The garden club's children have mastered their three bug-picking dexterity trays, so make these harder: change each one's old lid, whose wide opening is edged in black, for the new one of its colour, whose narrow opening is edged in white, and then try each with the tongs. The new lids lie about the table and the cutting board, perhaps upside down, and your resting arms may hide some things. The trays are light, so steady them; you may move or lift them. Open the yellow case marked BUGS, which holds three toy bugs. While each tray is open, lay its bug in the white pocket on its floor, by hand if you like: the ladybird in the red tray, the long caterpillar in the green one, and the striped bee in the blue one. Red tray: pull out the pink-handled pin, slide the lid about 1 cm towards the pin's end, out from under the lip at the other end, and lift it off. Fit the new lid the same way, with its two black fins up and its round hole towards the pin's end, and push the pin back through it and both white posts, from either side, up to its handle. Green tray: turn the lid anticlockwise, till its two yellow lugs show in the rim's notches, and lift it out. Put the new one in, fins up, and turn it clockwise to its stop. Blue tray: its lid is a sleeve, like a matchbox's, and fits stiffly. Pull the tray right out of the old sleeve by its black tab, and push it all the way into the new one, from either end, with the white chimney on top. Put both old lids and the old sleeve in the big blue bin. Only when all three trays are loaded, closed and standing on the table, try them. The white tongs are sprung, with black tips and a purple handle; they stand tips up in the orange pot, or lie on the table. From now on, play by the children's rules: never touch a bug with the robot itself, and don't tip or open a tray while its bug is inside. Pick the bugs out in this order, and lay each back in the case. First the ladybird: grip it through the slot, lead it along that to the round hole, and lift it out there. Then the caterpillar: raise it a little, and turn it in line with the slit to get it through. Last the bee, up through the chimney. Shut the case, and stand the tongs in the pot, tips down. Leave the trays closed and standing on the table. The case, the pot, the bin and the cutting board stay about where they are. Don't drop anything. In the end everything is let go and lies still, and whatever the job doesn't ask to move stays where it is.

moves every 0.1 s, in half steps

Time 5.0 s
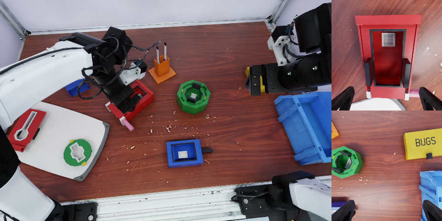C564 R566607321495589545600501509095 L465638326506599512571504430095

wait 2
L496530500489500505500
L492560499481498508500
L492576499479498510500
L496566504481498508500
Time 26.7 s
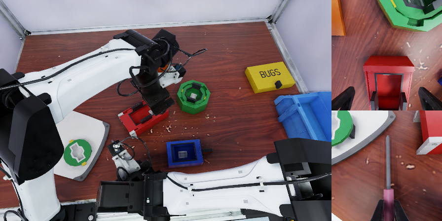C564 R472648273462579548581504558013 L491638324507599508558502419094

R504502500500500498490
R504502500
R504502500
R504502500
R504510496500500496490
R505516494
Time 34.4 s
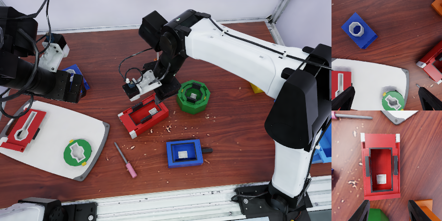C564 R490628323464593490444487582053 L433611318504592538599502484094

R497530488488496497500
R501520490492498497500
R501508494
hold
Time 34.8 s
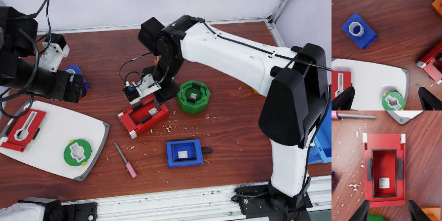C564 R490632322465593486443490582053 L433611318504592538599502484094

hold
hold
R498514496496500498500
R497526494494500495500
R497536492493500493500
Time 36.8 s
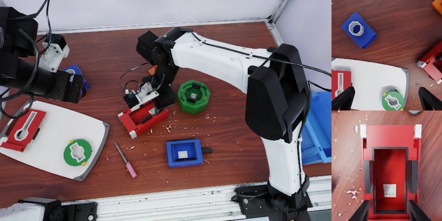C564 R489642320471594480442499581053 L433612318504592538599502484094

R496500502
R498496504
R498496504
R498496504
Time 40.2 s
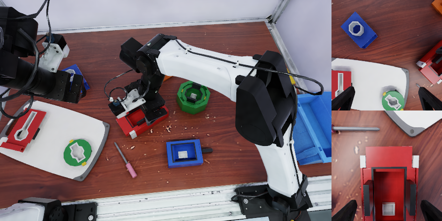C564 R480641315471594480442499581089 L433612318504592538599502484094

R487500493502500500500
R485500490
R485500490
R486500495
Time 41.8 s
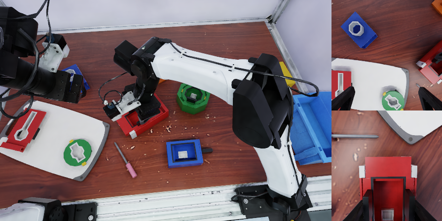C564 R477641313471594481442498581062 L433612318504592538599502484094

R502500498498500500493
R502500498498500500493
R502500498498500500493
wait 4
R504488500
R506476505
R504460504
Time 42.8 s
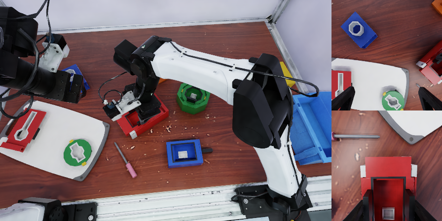C564 R478640313471594481442499581062 L433612318504592538599502484094

R502450502
R504464500
R506480499
R508492497
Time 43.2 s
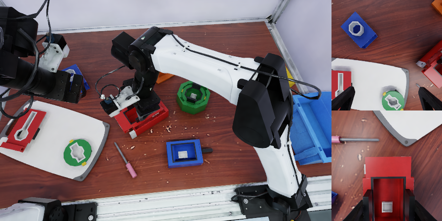C564 R478635313471594481442499581062 L433612318504592538599502484094

R504494498
R502494500
R502494502
R500494502
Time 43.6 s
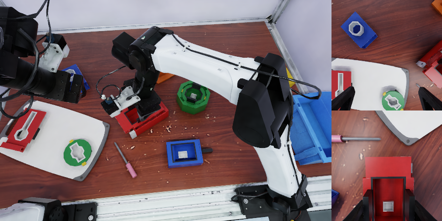C564 R478635313472594480442500581062 L433612318504592538599502484094

R500494502
R498494500
R496494500
R498494500
R498494500
R498496500
R498496500
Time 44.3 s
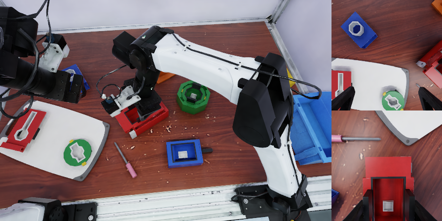C564 R478635313471594480441499581062 L433612318504592538599502484094

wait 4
R503474508500504500490
R506448519500506500490
R526430539500514500490
R551434551498522496490
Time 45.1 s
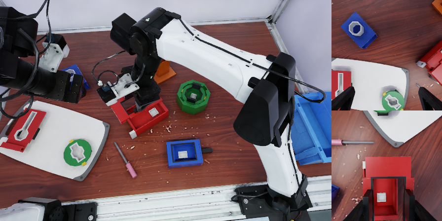C564 R478624318466593484444494583062 L433612318504592538599502484094

R590452563493532491490
R612454569491538489490
R628452571493542491490
R632440569496544496490
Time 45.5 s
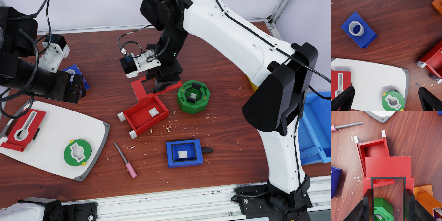C564 R495618332467593487462499592062 L433612318504592538599502484094

R637438560500546496490
R640440552500546498490
R645454542498546496490
R649468537496548496490
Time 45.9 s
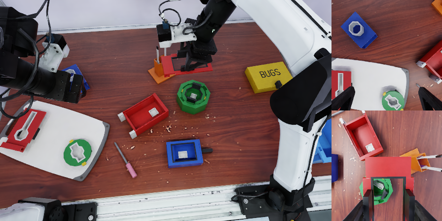C564 R517608343464593497486497599062 L433612318504592538599502484094

R652478527495550493490
R653480519496550496490
R654482509498550496490
R655484501498552496490
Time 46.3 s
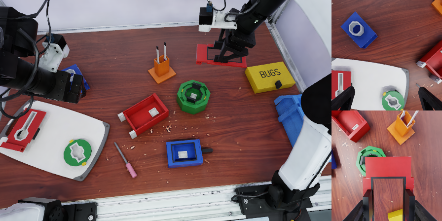C564 R543605347465593505514500599062 L433612318504592538599502484094

R653488493500554496490
R654492489500554496490
R653498475500556496490
R652502469501556494490
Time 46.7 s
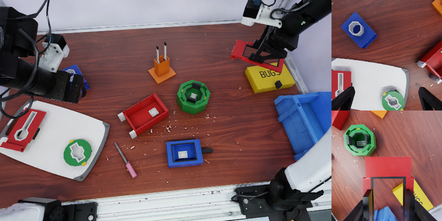C564 R568603345467593514543501590062 L433612318504592538599502484094

R647510454501556494490
R644512448501558494490
R639520433501560494490
R634526427501560494490
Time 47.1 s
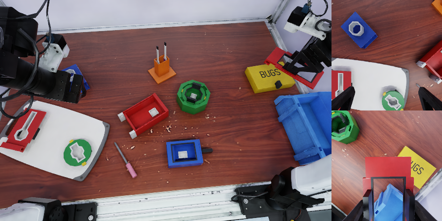C564 R591604335473593523570502571062 L433612318504592538599502484094

R625536414499562494490
R617540409499562492490
R606552400499562492490
R597560395499564492490
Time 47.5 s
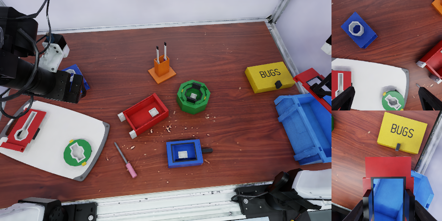C564 R609611318482594530590503543062 L433612318504592538599502484094

R580570397499558492490
R566576406499554492490
R547576432499540492490
R533572453499528492490
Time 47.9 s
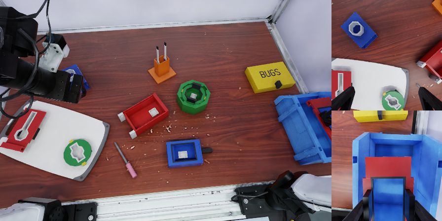C564 R617622303490594532598504517062 L433612318504592538599502484094

R524548478499516490490
R519526492499508490490
R518510498501506490490
R515508495499506492490
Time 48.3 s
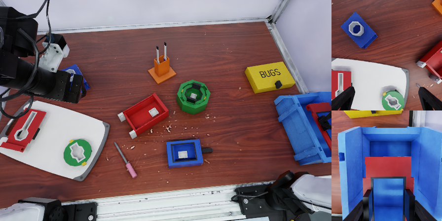C564 R618625302493594534599502514062 L433612318504592538599502484094

R511510493497506494490
R507512491496504496490
R505510492
R503506494
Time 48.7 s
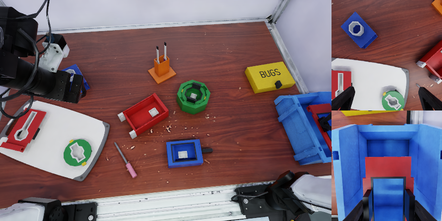C564 R619626302495594533599501513062 L433612318504592538599502484094

R502502496
hold
hold
hold
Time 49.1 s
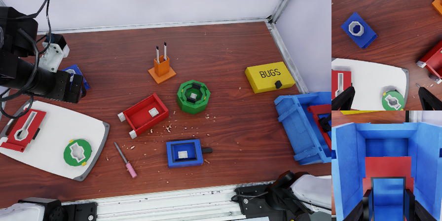C564 R620627301496594533599500512062 L433612318504592538599502484094

hold
R498518502
R496534504
R498546504
R503544508
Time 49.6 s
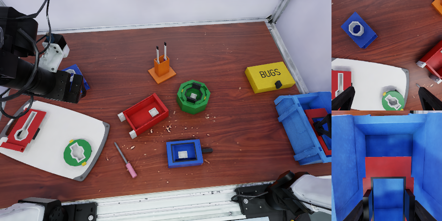C564 R618632300495595532599501512062 L433612318504592538599502484094

R509534511502498496490
R509528511
R507526509
R505528509
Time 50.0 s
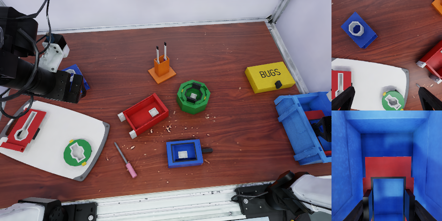C564 R619636301497594533599499511062 L433612318504592538599502484094

R503530506
R503530506
R501530506
R503528506
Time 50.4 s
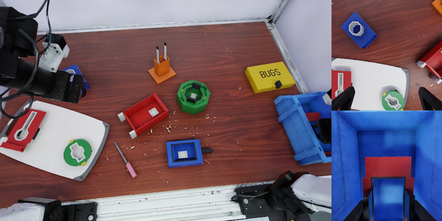C564 R619640301497594533599499511062 L433612318504592538599502484094

R501528506
R501528506
R501522506
R501520506
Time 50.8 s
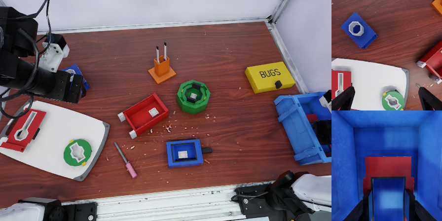C564 R620643301497594533599499511062 L433612318504592538599502484094

R501520506
R500522504
R498524504
R500524504
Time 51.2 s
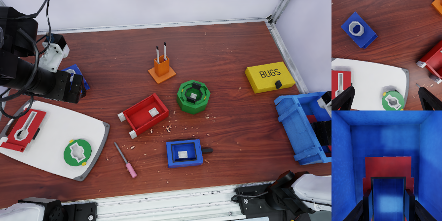C564 R620646301497594533599499511062 L433612318504592538599502484094

R500522504
R499516506
R497510506
R498506504
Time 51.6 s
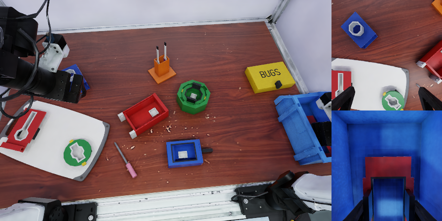C564 R620647301498594533599498511062 L433612318504592538599502484094

R496508504
R496508504
R496508502
R496506502
R496504502
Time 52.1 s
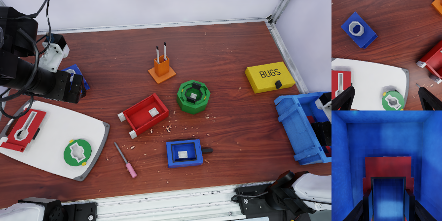C564 R620648301497594533599499512062 L433612318504592538599502484094

hold
hold
R500500500500500500514
R500500500500500500507
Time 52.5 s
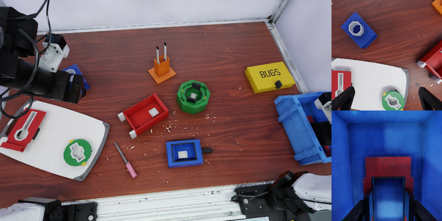C564 R620648301497594533599499512068 L433612318504592538599502484094

hold
hold
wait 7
R500488498
R502476496
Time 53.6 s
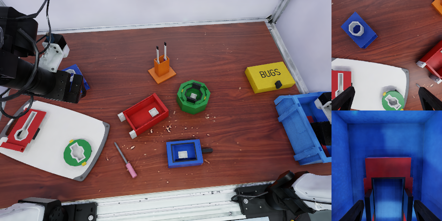C564 R619648301496594533599500512069 L433612318504592538599502484094

R504460498
R506444501
R508416503
R504400500
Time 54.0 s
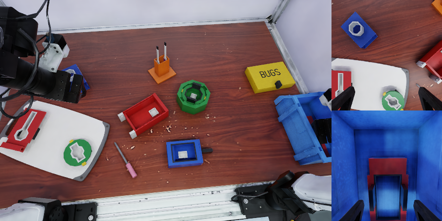C564 R620641302496594533599500512069 L433612318504592538599502484094

R502390496
R497392492
R489408491
R485424490
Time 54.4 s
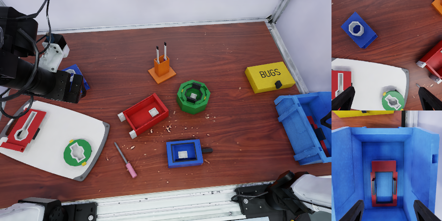C564 R621626303498594534599498512069 L433612318504592538599502484094

R485442509500498502494
R489454529502498498494
R487462575511496495484
R485470611515496493486
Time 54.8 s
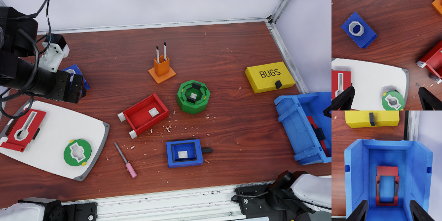C564 R618620309496594535599498517055 L433612318504592538599502484094

R477484636519498494481
R475488650525502490488
R472500646529504493485
R470506644531506493490
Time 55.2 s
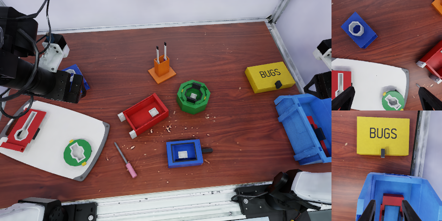C564 R609622330493591541597496524033 L433612318504592538599502484094

R474520620529508495494
R474536598524508496500
R486550565520508498500
R495554550518508498500
